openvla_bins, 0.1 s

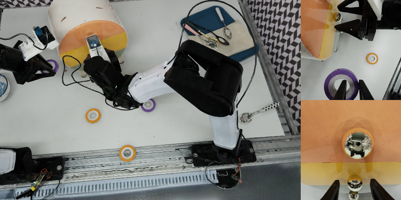R -176 -153 707, -39 -68 62, 91 -38 16, 52. L -290 -86 605, 46 12 88, 54 75 -38, 19. Camera 713, -1 -42 -91

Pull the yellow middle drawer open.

128 128 128 128 128 128 145 128 128 128 127 127 128 42
